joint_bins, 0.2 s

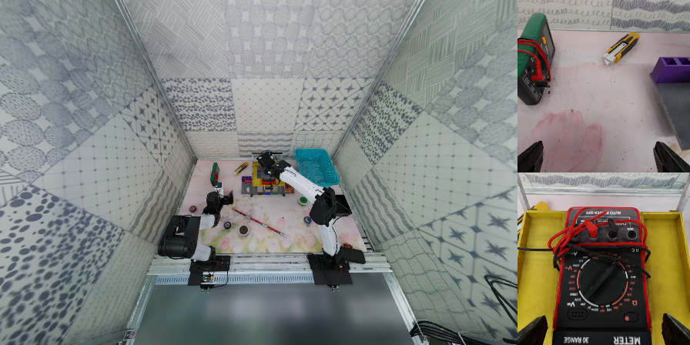R joints 41 123 120 -54 25 32, 455 -10 194, 63 0 -77, 2 -100 1, 93. L joints -5 84 21 40 1 -2, 379 271 89, 91 -9 -41, -8 -100 5, 93. Camera -113 57 887, 63 -1 -77, -1 -100 0

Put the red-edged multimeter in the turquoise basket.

127 131 128 131 127 127 255 128 128 128 128 128 128 255
